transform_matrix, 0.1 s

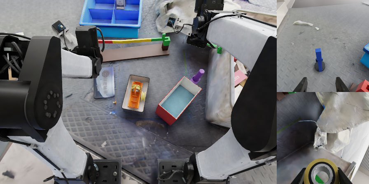R 481 -233 232, 61 -34 -71, 66 -27 70, 45. L 447 282 190, 57 74 -35, 79 -62 -3, 44. Camera 56 4 659, 39 0 -92, -1 -100 0
right matrix: 0.433 0.659 0.615 0.481 0.900 -0.275 -0.339 -0.233 -0.055 0.700 -0.712 0.232; gripper: 0.045
left matrix: 0.237 0.786 0.571 0.447 0.259 -0.617 0.743 0.282 0.936 -0.028 -0.350 0.190; gripper: 0.044

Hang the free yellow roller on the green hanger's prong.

right matrix: 0.433 0.659 0.615 0.481 0.900 -0.275 -0.339 -0.233 -0.054 0.700 -0.712 0.232; gripper: 0.031
left matrix: 0.424 0.696 0.580 0.432 0.340 -0.716 0.610 0.271 0.839 -0.062 -0.540 0.195
